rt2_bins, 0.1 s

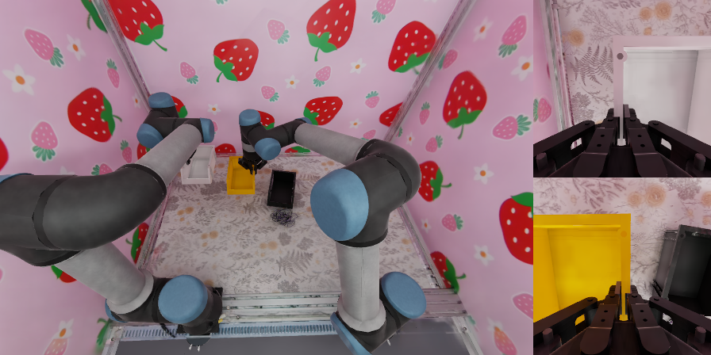R 513 126 160, 0 0 -100, 0 -100 0, 3. L 528 415 218, 0 0 -100, 0 -100 0, 3. Camera -119 74 895, 63 -1 -78, -2 -100 0

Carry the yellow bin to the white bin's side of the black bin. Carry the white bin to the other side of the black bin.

0 128 128 123 128 128 128 254 128 128 128 128 128 128 254
